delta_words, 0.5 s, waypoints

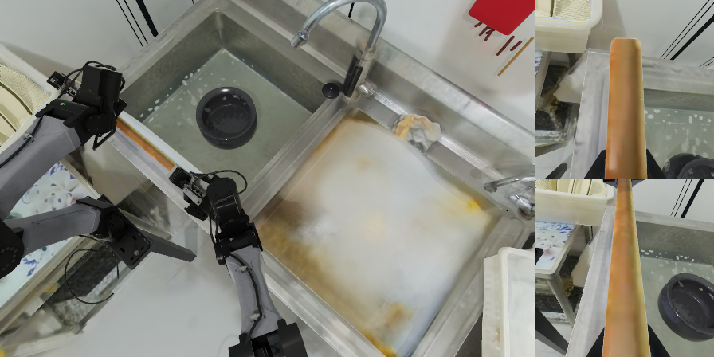R -185 707 233, -66 39 64, 63 -18 76, 25. L -418 690 420, -43 70 57, 62 -23 75, 25. Camera 901, 0 95 32, 100 0 0

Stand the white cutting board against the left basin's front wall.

R left 20 up 6 near 5 tipaway 8 ccw 4 tipleft 4 close 25 L left 7 down 52 near 10 tipnear 2 cw 1 tipleft 4 close 25
